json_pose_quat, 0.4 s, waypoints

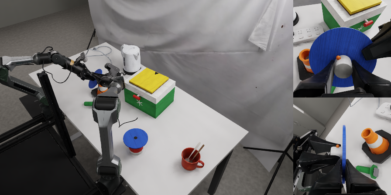R 251 139 238, 2 90 -43, 62 -35 -70, 5. L 239 193 231, 63 -35 -70, -38 -92 13, 30. Camera -230 -798 1037, 49 55 -68, 75 -67 0
{"right": {"position": [0.251, 0.139, 0.238], "rotation": [0.500, -0.801, -0.274, -0.183], "gripper": 0.005}, "left": {"position": [0.239, 0.193, 0.231], "rotation": [0.133, 0.908, -0.153, 0.367], "gripper": 0.030}}

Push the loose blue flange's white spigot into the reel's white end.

{"right": {"position": [0.252, 0.138, 0.238], "rotation": [0.496, -0.802, -0.274, -0.189], "gripper": 0.000}, "left": {"position": [0.239, 0.193, 0.234], "gripper": 0.047}}
